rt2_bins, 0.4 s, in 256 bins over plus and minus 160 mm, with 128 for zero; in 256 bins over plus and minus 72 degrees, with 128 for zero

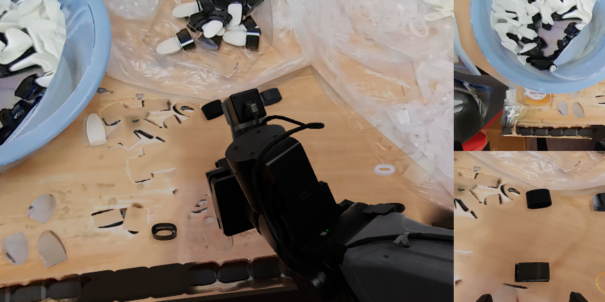R 301 -72 53, 71 19 -68, 24 -97 -2, 55. L 274 282 310, 44 2 -90, 3 -100 -1, 92. Camera 2 3 699, 45 -9 -89, -11 -99 4

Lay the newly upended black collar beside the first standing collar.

0 116 122 107 129 114 128 99 128 128 128 128 128 128 0
